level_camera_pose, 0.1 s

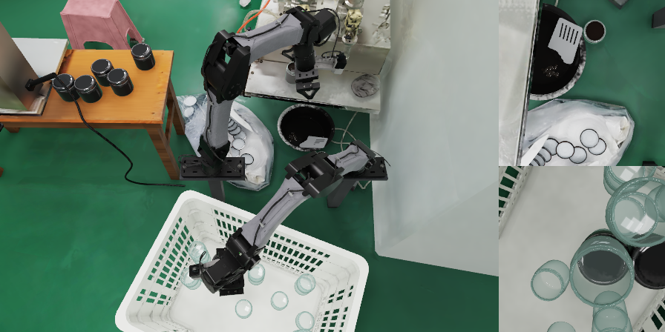R -72 1033 163, -26 96 -8, -12 5 99, 84. L 187 821 709, 26 97 -1, -1 -1 -100, 91. Camera 1302, 0 89 46, 100 0 0
R482758291474596492488505599084 L547705427526597499499499400091

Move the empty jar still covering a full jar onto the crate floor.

R482763293475597499495500600085 L547705427526597499499499400092
